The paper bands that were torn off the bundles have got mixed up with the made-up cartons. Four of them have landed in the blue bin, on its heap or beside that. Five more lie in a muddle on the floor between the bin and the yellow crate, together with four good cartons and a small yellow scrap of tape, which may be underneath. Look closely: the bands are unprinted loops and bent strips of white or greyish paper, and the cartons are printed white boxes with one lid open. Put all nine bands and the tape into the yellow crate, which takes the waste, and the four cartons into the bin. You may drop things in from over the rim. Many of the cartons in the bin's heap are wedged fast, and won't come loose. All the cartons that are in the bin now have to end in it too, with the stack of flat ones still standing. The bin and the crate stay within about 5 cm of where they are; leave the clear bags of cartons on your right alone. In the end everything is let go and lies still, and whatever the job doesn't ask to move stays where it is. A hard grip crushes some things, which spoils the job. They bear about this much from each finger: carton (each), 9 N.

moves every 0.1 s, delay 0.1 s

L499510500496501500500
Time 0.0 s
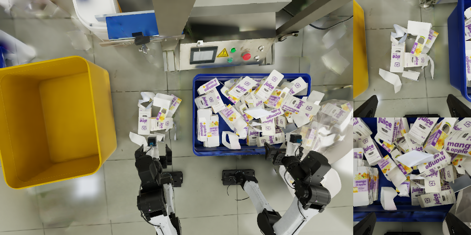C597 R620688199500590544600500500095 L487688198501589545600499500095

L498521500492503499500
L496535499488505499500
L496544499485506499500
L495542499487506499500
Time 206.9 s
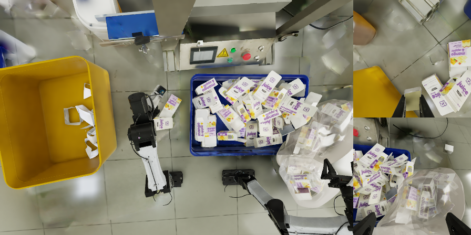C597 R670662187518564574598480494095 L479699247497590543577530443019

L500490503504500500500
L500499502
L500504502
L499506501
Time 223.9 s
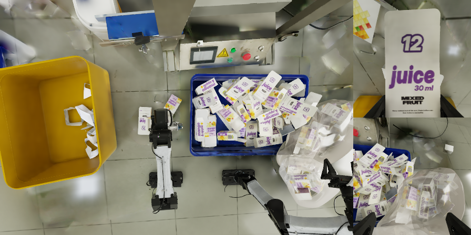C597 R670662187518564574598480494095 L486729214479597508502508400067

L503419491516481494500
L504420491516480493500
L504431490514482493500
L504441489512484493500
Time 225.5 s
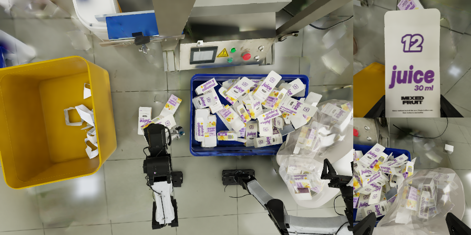C597 R670662187518564574598480494095 L487695212484595525530529409067

L500502501
L500502501
L500502501
L500502501
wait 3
L513503504500502499500
L526505508500504497500
L539506511500505495500
L546508514500506493500
L546508515500505492500
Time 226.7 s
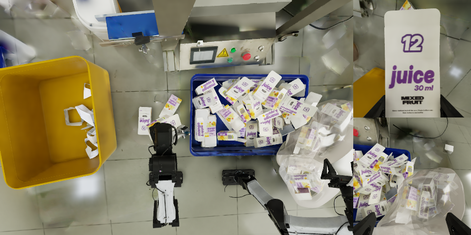C597 R670662187518564574598480494095 L496697214488596525526527407067

L532504512501503494500
L532503512501503494500
L536502513502504493500
L544504516502505492500
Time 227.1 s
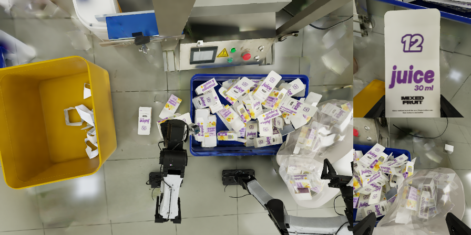C597 R670662187518564574598480494095 L506698216495597525523525406067

L537504513501504493500
L536504514502504493500
L538503515502504492500
L545503516502505492500
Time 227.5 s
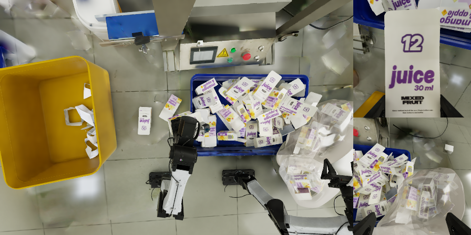C597 R670662187518564574598480494095 L518700219502597524520523405067

L538503514502505493500
L538504513502505493500
L539503513502505492500
L545503516502505491500
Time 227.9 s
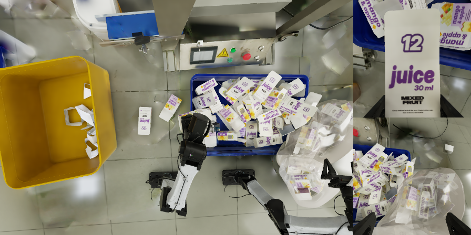C597 R670662187518564574598480494095 L529701222509597524516522404067

L538503514502505492500
L539504513501505492500
L540503513501505491500
L547503516502506490500
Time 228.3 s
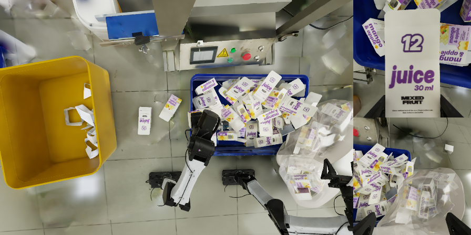C597 R670662187518564574598480494095 L540703225517596523512521403067

L540503512501505492500
L540504512501506492500
L542503513501506491500
L548504514502507490500
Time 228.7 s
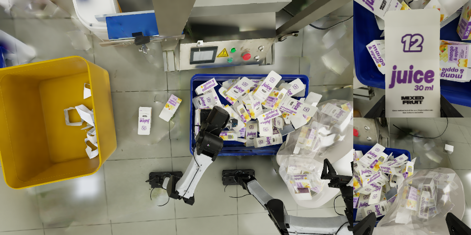C597 R670662187518564574598480494095 L551704228525594522508521403067

L540504510501506492500
L540509510500506492500
L540511511500507491500
L546515514500508489500
